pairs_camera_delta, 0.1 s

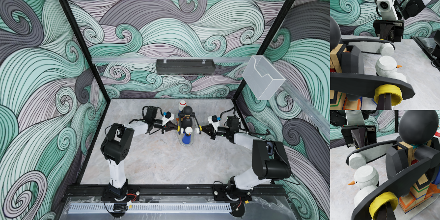R 232 117 855, -92 -11 37, 35 -61 71, 0. L 71 112 849, 97 19 11, -5 68 -73, 0. Camera 869, 0 -66 -75

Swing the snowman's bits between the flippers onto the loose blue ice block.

R: position x=-5 y=+4 z=+5 rotation rx=-0.8 ry=-1.6 rz=-0.5 | L: position x=+4 y=+9 z=+8 rotation rx=-1.3 ry=+0.0 rz=+0.7
